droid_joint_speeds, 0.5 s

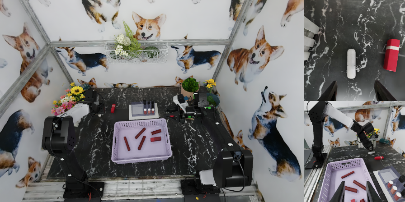R joints 0 79 64 -37 -80 -48, 286 -128 292, 8 98 -16, 99 -9 -5, 32. L joints -1 110 76 -24 -5 -7, 472 311 76, 52 8 -85, 15 -99 -1, 58. Camera -129 -44 889, 64 -2 -77, -3 -100 0

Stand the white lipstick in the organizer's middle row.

[0.00, 0.00, 0.00, 0.00, 0.00, 0.00, 0.65, 0.03, 0.00, -0.01, 0.01, 0.02, 0.02, 0.37]
